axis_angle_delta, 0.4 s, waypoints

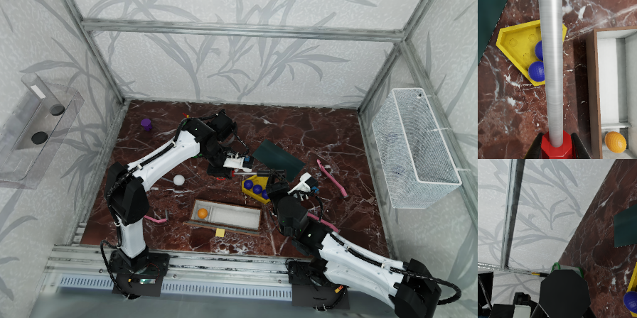R 258 -135 222, 96 22 -15, -7 -35 -93, 19. L 284 11 163, -6 -38 -92, -99 17 -1, 23. Camera -139 -43 972, 51 3 -86, 6 -100 0

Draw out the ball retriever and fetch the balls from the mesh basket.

right position: -0.1 0.0 -0.3; rotation: 0.96 0.01 -0.29 1.6; gripper: 0.0
left position: 0.1 0.0 0.0; rotation: 0.69 0.25 -0.67 0.5; gripper: 0.0
